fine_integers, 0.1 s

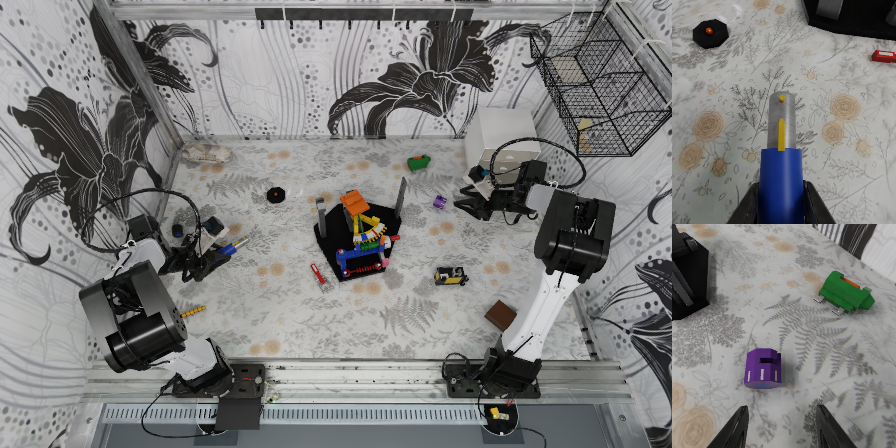R 473 -311 54, 46 71 -54, 85 -52 5, 47. L 283 331 81, 45 -55 -71, -78 -63 -1, 26. Camera -125 39 903, 52 1 -86, 0 -100 -1
47289,-31059,5422,-21011,-12244,-11907,4734,28317,33126,8113,23768,-11424,9873,2606

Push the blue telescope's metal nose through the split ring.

46265,-29730,4043,-20335,-11906,-11657,4842,28481,33247,8383,23805,-11466,9948,0
